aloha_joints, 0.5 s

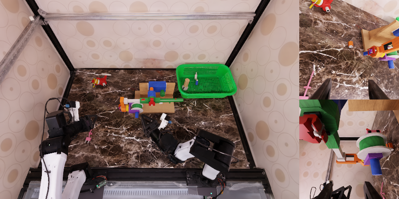R joints 67 99 23 81 23 89, 258 18 172, 79 60 7, 4 7 -100, 44. L joints 13 42 40 -41 29 -9, 248 279 200, 75 -32 -58, -5 -90 44, 52. Camera -89 -15 912, 53 0 -85, 0 -100 0
[0.218, 0.733, 0.706, -0.712, 0.504, -0.152, 0.58, 1.164, 1.726, 0.401, 1.419, 0.405, 1.558, 0.49]

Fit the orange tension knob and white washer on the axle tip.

[0.053, 1.297, 1.252, -1.046, 0.340, -0.188, 0.57, 1.335, 1.862, 0.588, 1.375, 0.794, 1.403, 0.48]
